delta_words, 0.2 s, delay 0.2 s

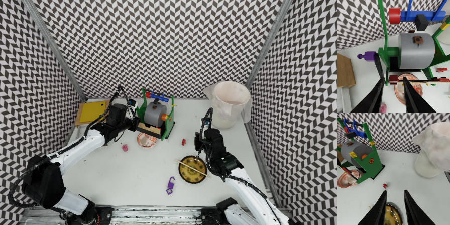R 145 675 419, -14 50 86, 99 -1 16, 35. L -182 694 525, 30 62 73, 92 0 -39, 40. Camera 887, -1 78 63, 100 1 0

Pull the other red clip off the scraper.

R right 0 tipaway 0 open 1 L right 2 down 7 away 8 tipaway 0 open 1
